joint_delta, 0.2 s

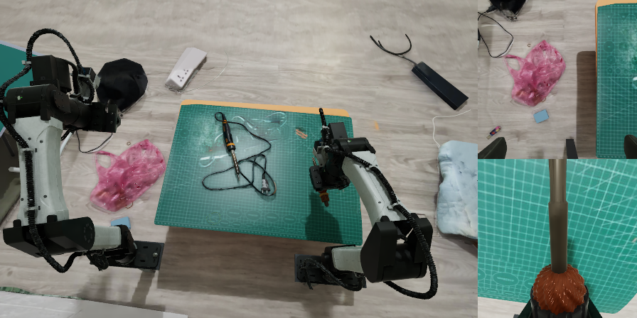R joints 10 79 60 -68 -1 -3, 229 -266 110, 5 2 -100, 22 -98 -1, 36. L joints 13 78 99 -84 6 11, 280 358 302, 46 0 -89, 2 -100 1, 94. Camera -133 -30 942, 46 2 -89, 8 -100 2

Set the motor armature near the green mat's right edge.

R374466437562504503464
